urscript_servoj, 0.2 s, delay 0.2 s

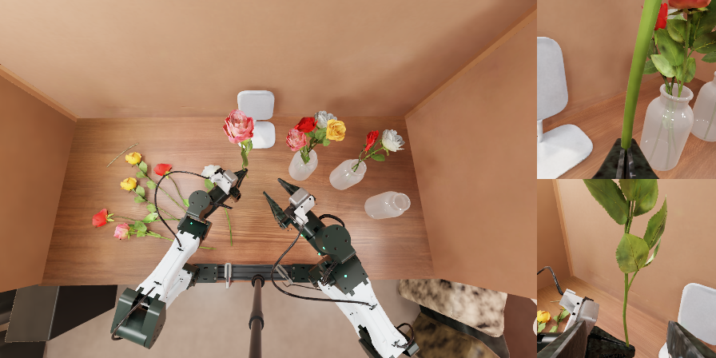R joints 35 55 65 -13 -9 0, 261 -45 448, 73 69 -3, 69 -73 -2, 49. L joints -20 74 34 34 24 -3, 351 42 277, 72 -69 -9, -69 -72 6, 4. Camera 149 -7 998, 24 -4 -97, 1 -100 4
servoj([0.6079, 0.9611, 1.1292, -0.2335, -0.1649, 0.0025]) # right
rq_move(117) # right
servoj([-0.3561, 1.2853, 0.6017, 0.5932, 0.4171, -0.0531]) # left
rq_move(244) # left

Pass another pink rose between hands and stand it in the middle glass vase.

servoj([0.6638, 1.2376, 1.1090, 0.1372, -0.1056, 0.0197]) # right
rq_move(120) # right
rq_move(255) # left
